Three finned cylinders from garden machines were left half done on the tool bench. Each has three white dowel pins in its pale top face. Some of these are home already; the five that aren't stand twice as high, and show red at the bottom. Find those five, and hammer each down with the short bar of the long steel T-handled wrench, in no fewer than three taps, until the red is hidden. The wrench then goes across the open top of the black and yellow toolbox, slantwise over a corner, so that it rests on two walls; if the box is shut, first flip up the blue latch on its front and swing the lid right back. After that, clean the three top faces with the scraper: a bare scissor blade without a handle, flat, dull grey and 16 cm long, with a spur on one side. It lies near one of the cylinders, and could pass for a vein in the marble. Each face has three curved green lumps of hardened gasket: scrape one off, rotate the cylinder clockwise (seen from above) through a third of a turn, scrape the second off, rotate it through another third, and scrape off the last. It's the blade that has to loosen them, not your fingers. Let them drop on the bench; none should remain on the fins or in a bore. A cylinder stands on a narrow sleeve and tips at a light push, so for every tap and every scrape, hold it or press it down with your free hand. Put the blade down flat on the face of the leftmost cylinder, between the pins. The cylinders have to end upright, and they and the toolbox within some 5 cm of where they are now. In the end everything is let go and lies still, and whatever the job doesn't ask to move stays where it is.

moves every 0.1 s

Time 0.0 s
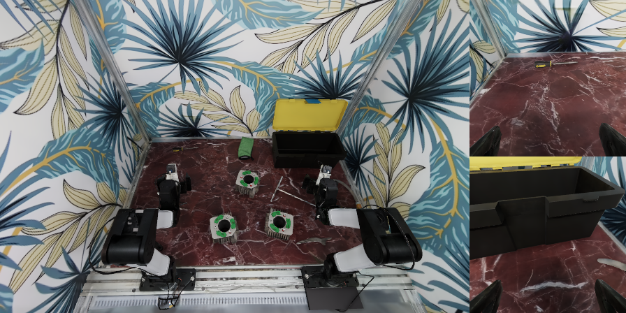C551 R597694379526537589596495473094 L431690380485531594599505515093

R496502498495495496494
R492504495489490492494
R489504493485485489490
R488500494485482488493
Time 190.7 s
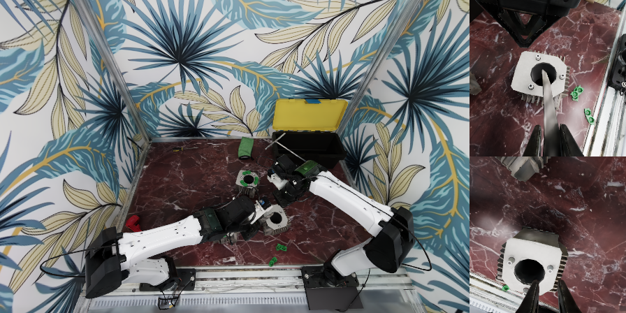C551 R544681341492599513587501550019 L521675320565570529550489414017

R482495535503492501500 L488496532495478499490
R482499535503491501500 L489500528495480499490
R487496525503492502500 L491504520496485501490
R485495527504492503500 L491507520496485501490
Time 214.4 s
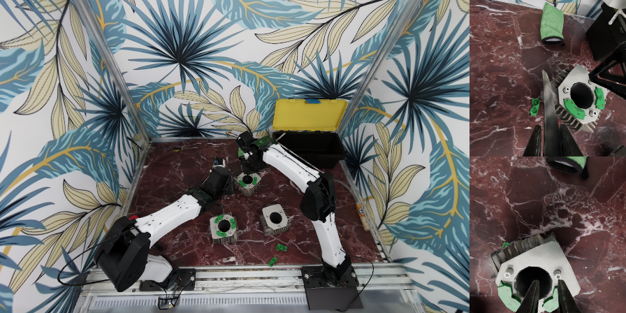C551 R518688382497596528594493533019 L493680365530564570594469489017

R501484496500478504500 L526505484498509502490
R502485497500478504500 L526508483497509503490
R502485497500478505500 L523510484497508503490
R502487496500479504500 L525510483497509503490
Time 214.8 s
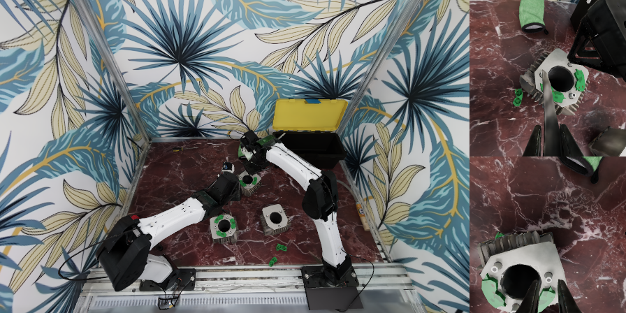C551 R521690383494597524587493549019 L501681359536566566593470480017

R500486495501483505500 L518507489498506502490
R498483496501485506500 L514507491498505502490
R497483496501486506500 L513507492499505502490
R497482496502487506500 L513508491499505502490
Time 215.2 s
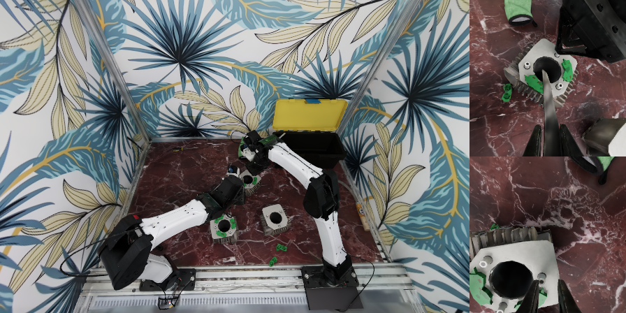C551 R522691383492597522581494558019 L505682355539567563592470475017

R497483496502488506500 L512509491498505502490
R498483495501489506500 L511509493498504502490
R498482495501490506500 L510510494498504502490
R497481495502490506500 L510510493499504502490
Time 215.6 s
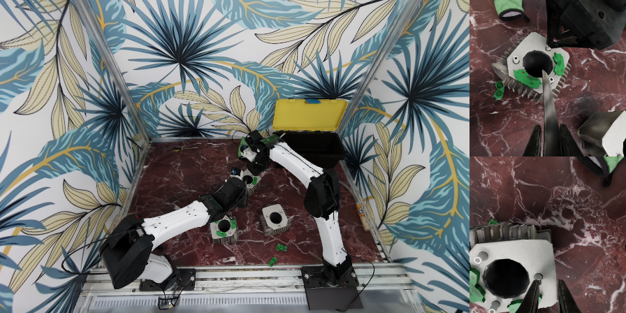C551 R524692384491597520577494564019 L508683353541567561591470471017

R497482495502491506500 L509509493499503502490
R496482495501492506500 L508509494499503502490
R496481495502493506500 L506508497
R496481495502494506500 L503508499
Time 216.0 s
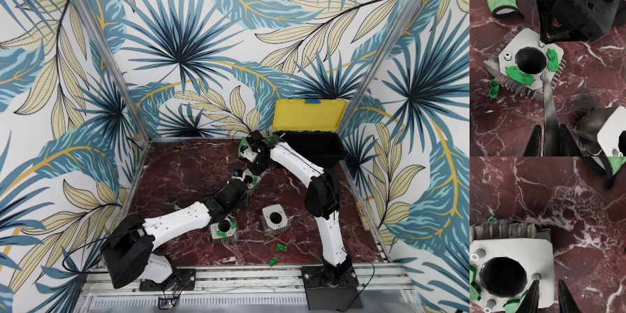C551 R524692384490598520574494567019 L510683352542568560591470469017

R495481494502495506500 L503508500
R495481494501496506500 L503507500
R495481494501496506500 L503508500
R496482495501497506500 L503506500
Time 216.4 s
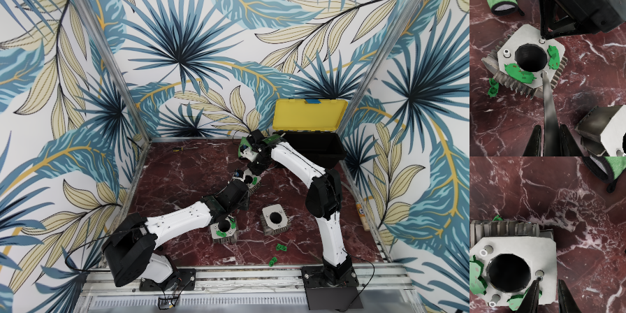C551 R523690383487597520572496569019 L510685351542569559591472469017

R498486496501498504500 L502502500
R499494498 L502499501
L501498501
R500505500 L501498501
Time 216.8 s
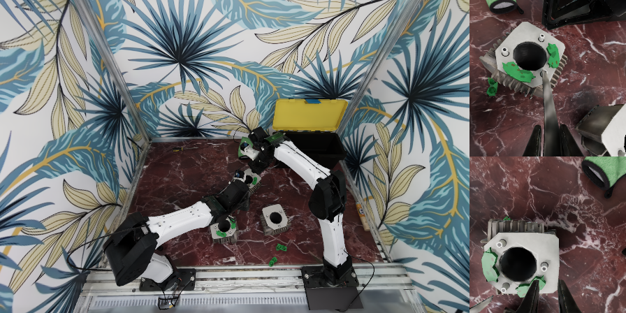C551 R523686382483596521571497570019 L510685351542569559591472469017

R500505500 L501498501
R500505500
R500505500
R500505500
R500505500
R500505500
R500505500
R501504500
R501504501
R501504501
R500504500
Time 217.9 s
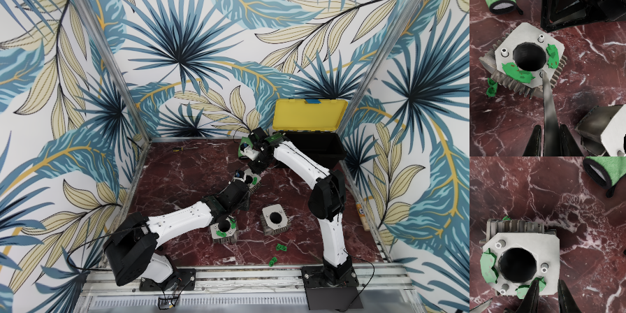C551 R523687382483596520571498570019 L510685351542569559591472469017

hold
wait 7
R498500500 L497505500499499501490
R495501500500499500500 L494511501498499502490
R496505500 L494515501497499503490
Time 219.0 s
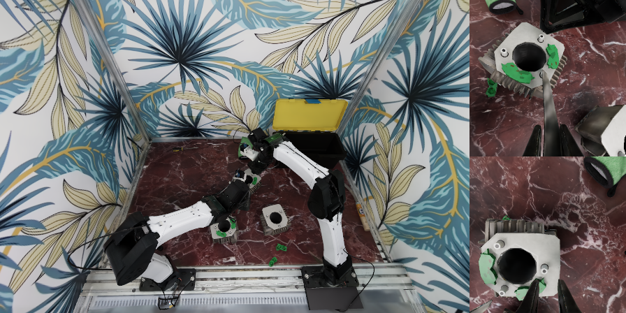C551 R523688382484597520571498570019 L510686352541569559591472469017

R497509501499500499500 L495519501497499504490
R497512501498500499500 L496515499497499503490
R497515501497500498500 L496510499498499502490
R497514501 L495505500
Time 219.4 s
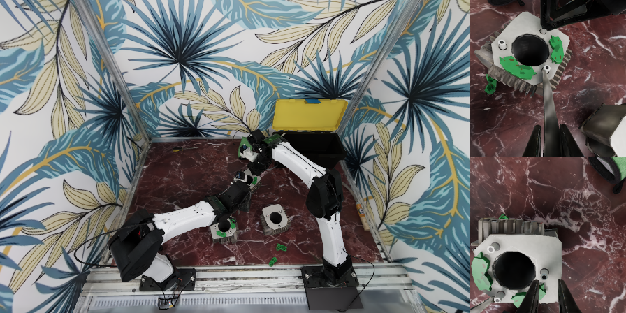C551 R523692382485597517571498570019 L510689351540572557592474469017

R497510501 L495504500
R497506501499500500500 L495504500
R497507502 L495504500
R497509502499500499500 L495504500
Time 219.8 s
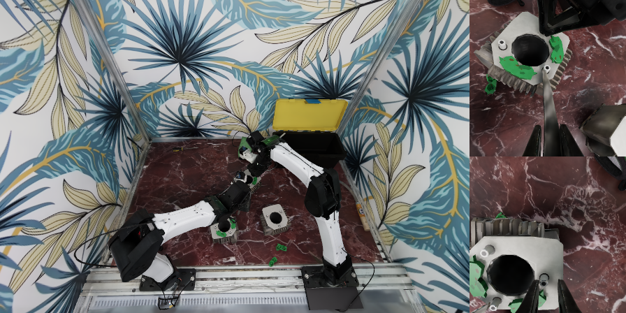C551 R523694382486598516571499570019 L510689351540572557592474469017

R497508502 L496504499
R498505502 L496504499
R497503502 L496504499
R497503502 L497503500
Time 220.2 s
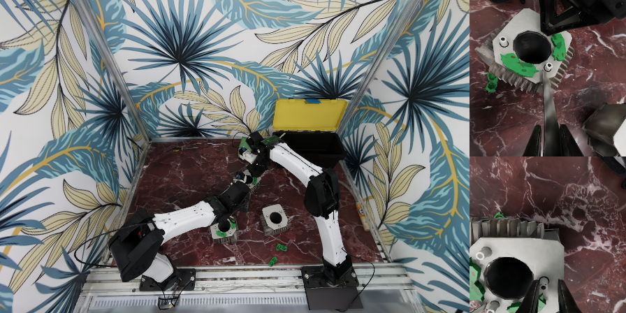C551 R523695382487598515571499570019 L510690351539572557592474470017

R497503502 L498501500
R497503502
R497502502
R498502501
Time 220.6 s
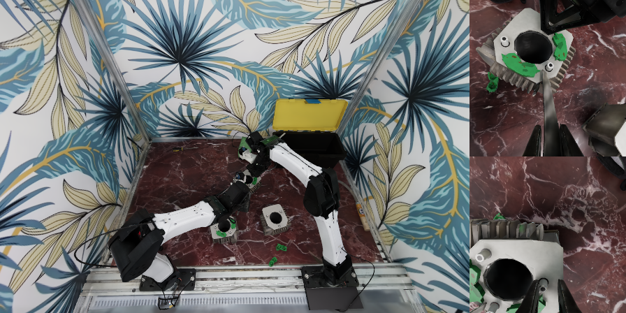C551 R522695383487598516571499570019 L510690351539572557592474470017

R498503500
R499502499
R499502499
R499502499
R499502499
R499502499
R499502499
R499502499
R499502500499500500480
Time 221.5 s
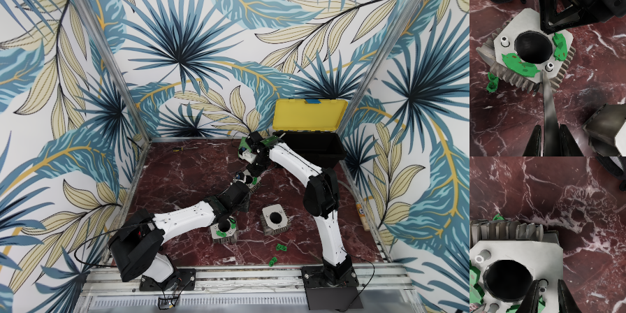C551 R522695382487598516571499570013 L510690351539572557592474470017

R499502500499500500480
R502502501500500499493
R504502502500501500493
R503502502500501500493
R503502502 L496501503500499501490
R503502502 L492501507500497501490
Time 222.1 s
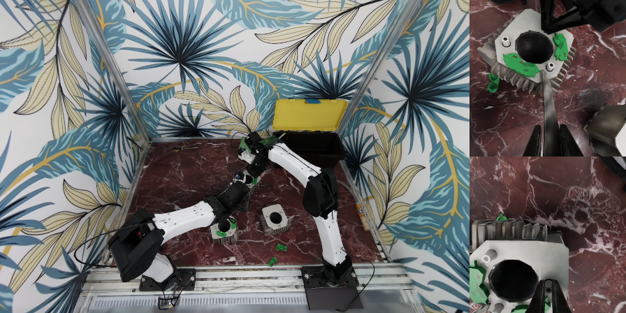C551 R521695382487598515571499571007 L509690352539572558592474470017

R503502502 L487501512500496501490
R502502501 L482501516500494501490
R501502500 L475501521500491502490
R501502501 L468502526501488503490
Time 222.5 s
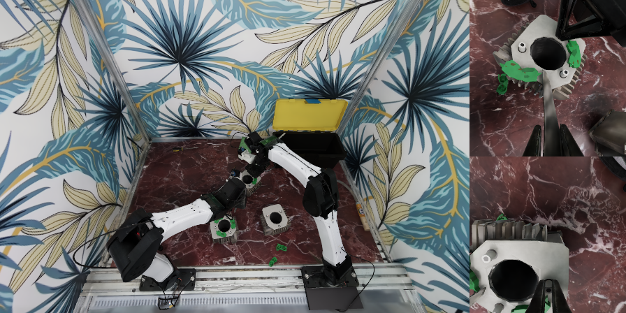C551 R521695382487598515571499571007 L505690356536572559593473476017

R501502501 L471501523501489502490
R501502500 L477501518501492502490
R501502500 L484490513503494499490
R501502501 L490478510505496496490
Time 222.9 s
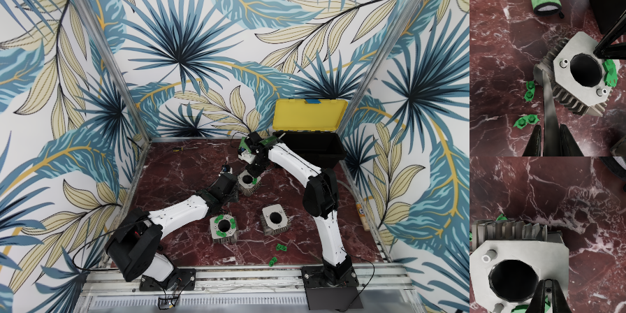C551 R521695382487598515571499571007 L496690362529572563596474485017

R501502501 L484474513506494495490
R501502501 L476474520506492496490
R501502500 L474482521505491497490
R501502500500500500514 L472487520504491498490
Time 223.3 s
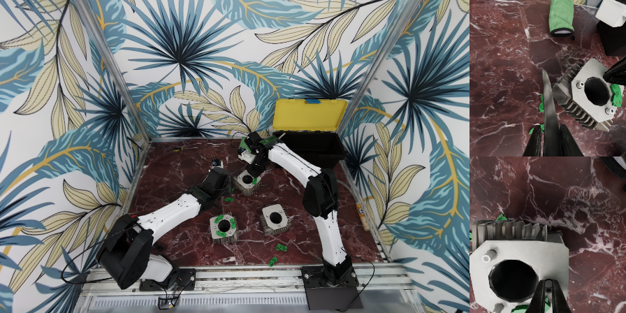C551 R521695382487598515571499571008 L488684367525568569596472494017

R501502500500500500513 L471486520504491498490
R501502500500500500511 L473485519504491498490
R502502499 L484488513503495498490
R502502498 L497491506503499499490
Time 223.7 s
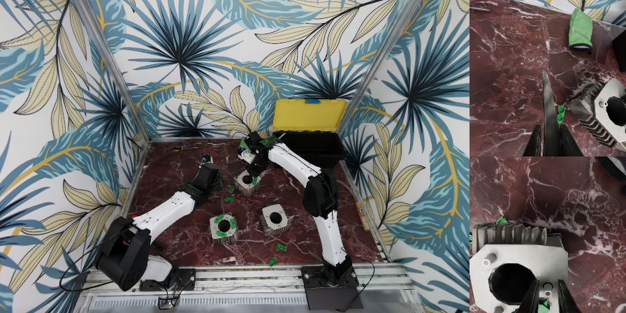C551 R521695383486598516571498570019 L479682371518567572596471503017

R503502498 L504492504503501499490
R503502498 L505491503503501498490
R503488498502500501500 L505492503503501498490
R502473498504500503500 L505491503503501498490
R502459498507500505500 L505492503
R502444498510500506500 L504493504
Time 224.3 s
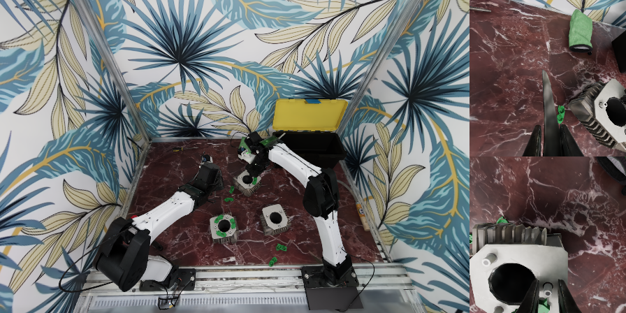C551 R521694383486597517571498570019 L479682371518567572596471503017

R502445499510500506500 L503493504
R502438498512497507500 L503494504
R501437496512494507500 L503495503
R500449493509486505500 L502496502
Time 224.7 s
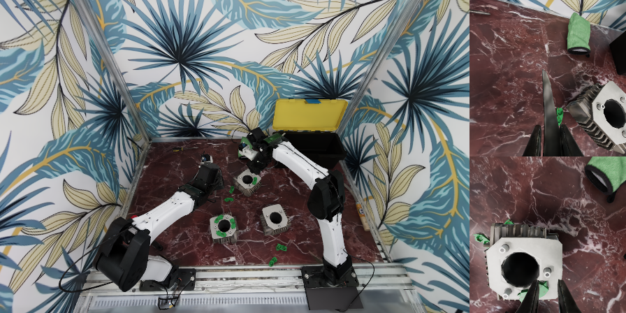C551 R521686383482596522570496572019 L479681372519566573595470502017

R499460490507480502500 L502496502
R498470487504475501500 L501497501
R497474486504472501500 L501498501
R495475487503471501500
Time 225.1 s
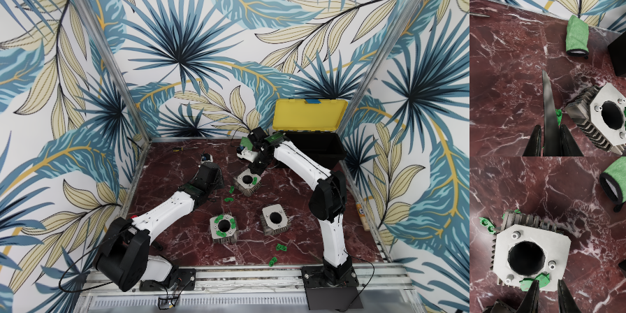C551 R521685380480596519553495585019 L479680373519565574595470502017

R495477487503470502500
R495480487503470502500
R495485486502469502500
R494488485501469502500
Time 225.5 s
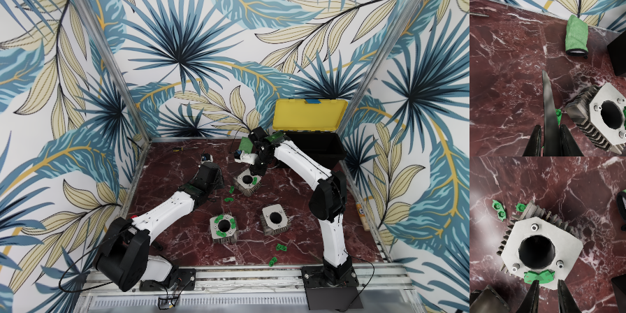C551 R520685378476596513529494596019 L480680372520565573595469502017

R494490485500469502500
R494491485500469503500
R494490485500469504500
R494489485501469505500
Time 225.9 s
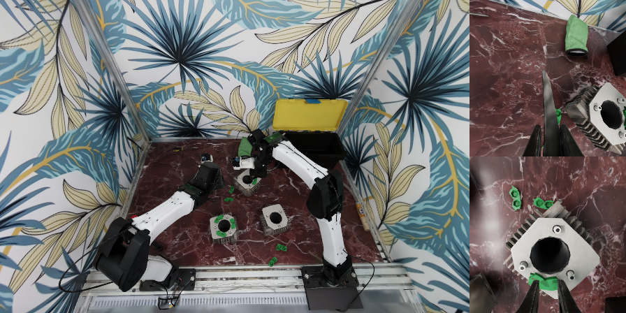C551 R519688375474597505502495600019 L480680372520565573595469502017

R494488485501470506500
R494488485501471506500
R494489486500473506500
R495489487499477506500
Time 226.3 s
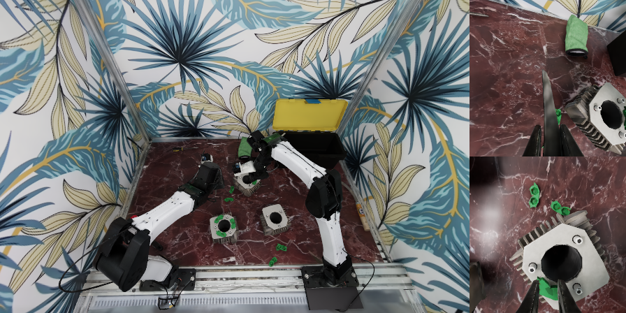C551 R517690373472596498477495597019 L480680372520565573595469502017

R495489487499478507500
R495487487500479507500
R495485487500479507500
R496485488500485506500
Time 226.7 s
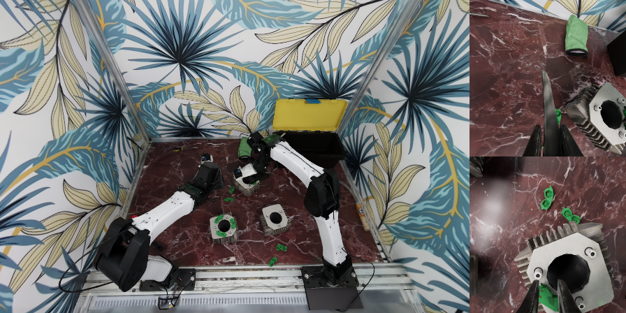C551 R517691371470595493460494592019 L480680372520565573595469502017

R497485490499490505500
R497483492500494505500
R498483492499496504500
R498483492499497504500
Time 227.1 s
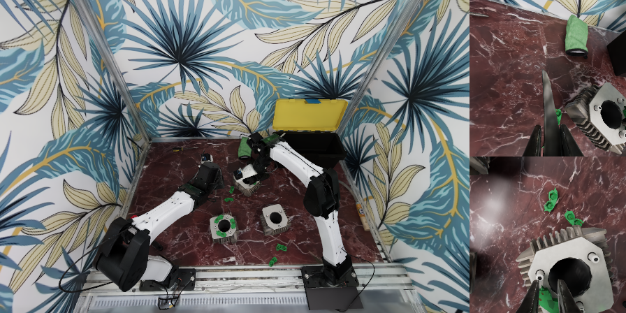C551 R516691371469595491456494590019 L480680372520565573595469502017

R498483493499497504500
R499484494500498503500
R499485497501499503500
R499487498
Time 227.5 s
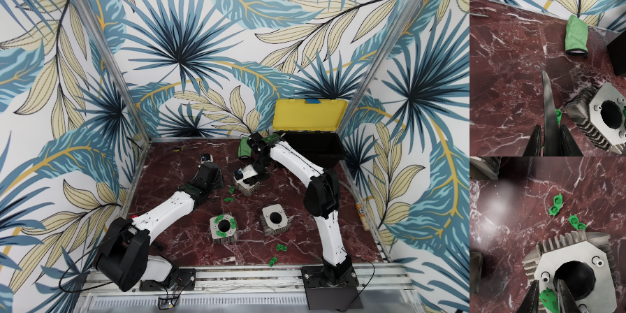C551 R516691369468594488454495589019 L480680372520565573595469502017

R500488500
R500488501
R500490501
R500494501
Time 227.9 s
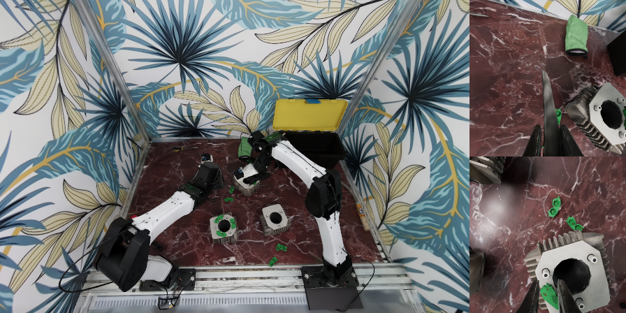C551 R516688369466594490454493589019 L480680372520565573595469502017

hold
R500503501
R500504501
R500504501
R500504501
R500504501
R500504501
R500503501
R500503501
R500503500
R500503500
R500503500
R500503500
R500503500
R501508499498500498500
R502512498497500498500
R502513498496500497500
R502516498496500497500
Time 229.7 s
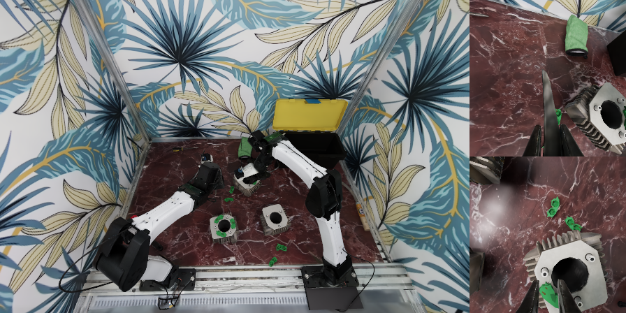C551 R516688369466594490454493589019 L480680372520565573595469502017

R502517498496500497500
R502516498496500497500
R502516498496500497500
R502515498496500497500
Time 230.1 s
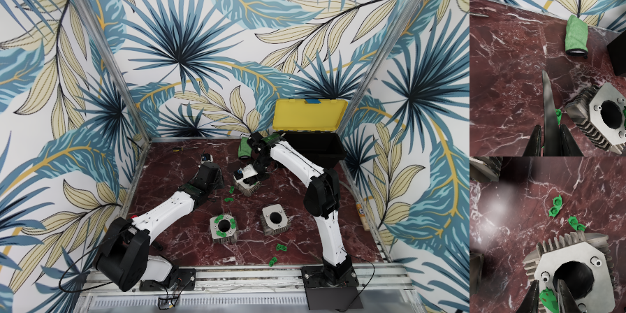C551 R516690369468594488454495589019 L480680372520565573595469502017

R502514498496500497500
R502511498497500498500
R502508499
R502506499
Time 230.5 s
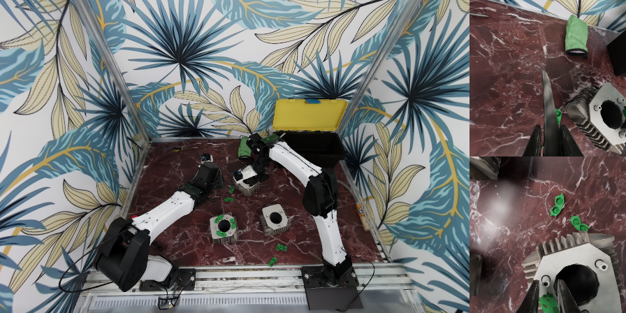C551 R516692369468594487454497589019 L480680372520565573595469502017

R502506499
R502506498
R502506498
R502506498
R501505498
R501504498
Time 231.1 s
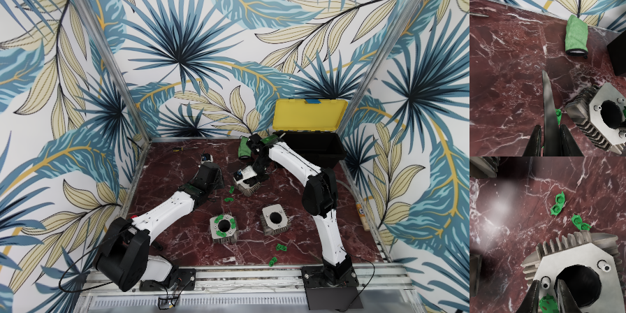C551 R516693369469594486454498589019 L480680372520565573595469502017

R501502498
R501501498
R501500498
hold
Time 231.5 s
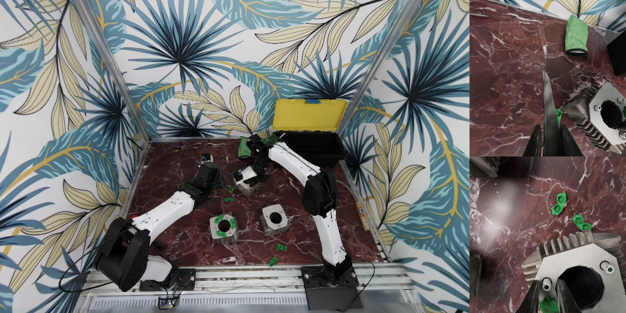C551 R516694369469594485454499589019 L480680372520565573595469502017

hold
hold
R500499500500500500480
R500499500500500500480
R500499500500500500493
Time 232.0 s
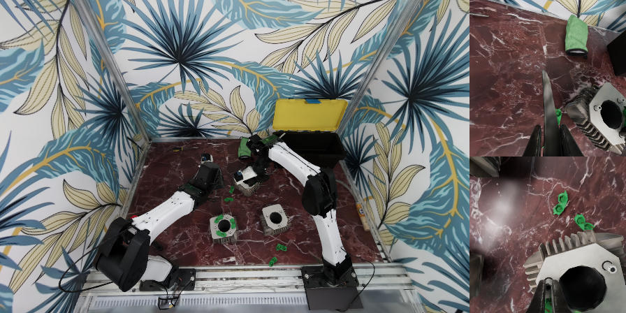C551 R516694368470594485454500589007 L480680372520565573595469502017

R500499501501500500493
R500499501501500500493
R495499507503507501493
R491499513506514501493
R490498514506520501493
R491498516506525501493
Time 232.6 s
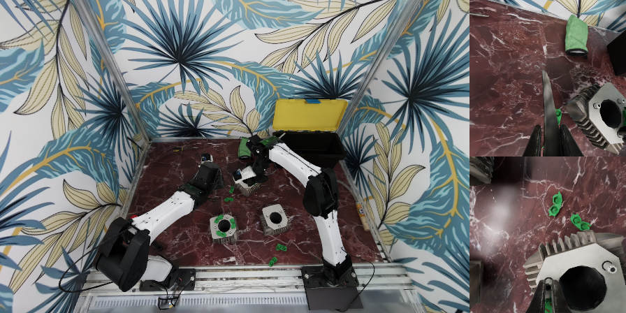C551 R515694368468594488463499593007 L480680372520565573595469502017

R491498516506528501493
R491497515506531501493
R491497515506532501493
R491497514505532501493
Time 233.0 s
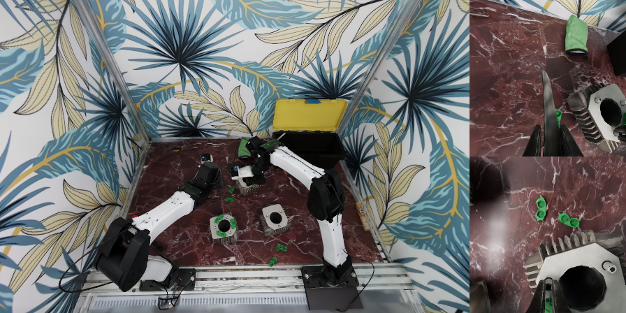C551 R514694369466594496485499599007 L480680372520565573595469502017

R491497514505532501493
R491497514505532501494
R493497514505533500494
R494497514505533500493
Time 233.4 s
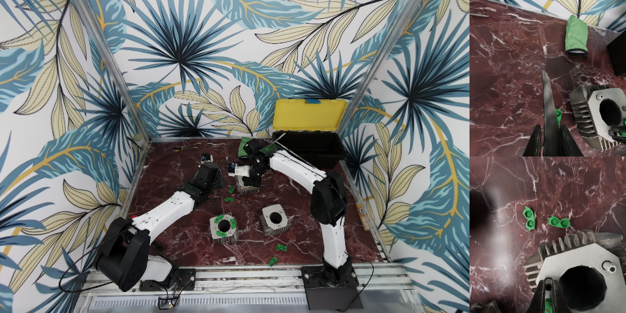C551 R511694369466594506514499599007 L480680372520565573595469502017

R495497515504533500494
R497498515504533500494
R497498517504534500494
R498497518505534500493
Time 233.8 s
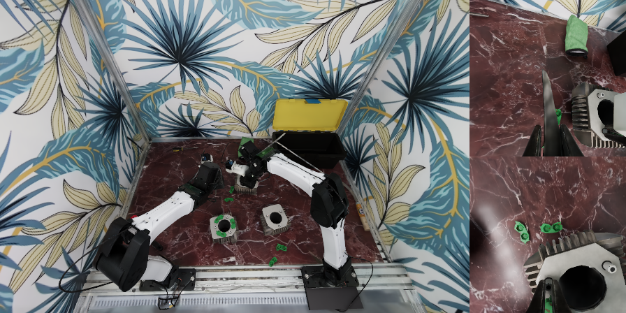C551 R508694369469594514540499592007 L480680372520565573595469502017

R499497518504534499494
R501497517504534499494
R507499512502534496494
R512502507499534494494
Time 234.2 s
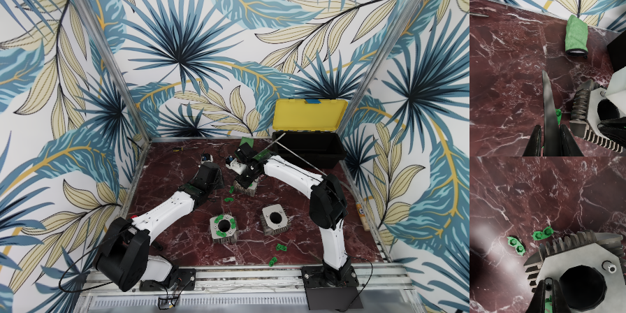C551 R506694371474594522563499578007 L480680372520565573595469502017

R513502507499534493493
R514503505499533493494
R515503505499533493493
R516503505499534493494
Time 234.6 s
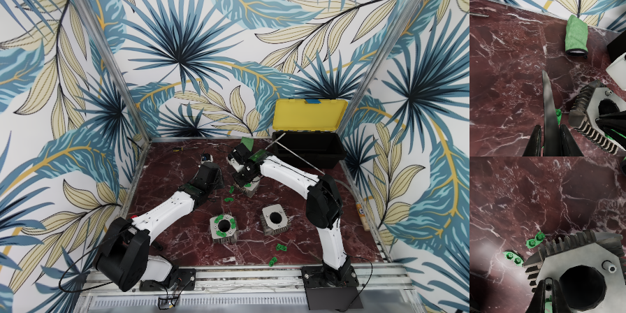C551 R506694373480594528579499561007 L480680372520565573595469502017

R516503505499534493493
R517503504499534492493
R518503503499533492494
R519503503499533492494
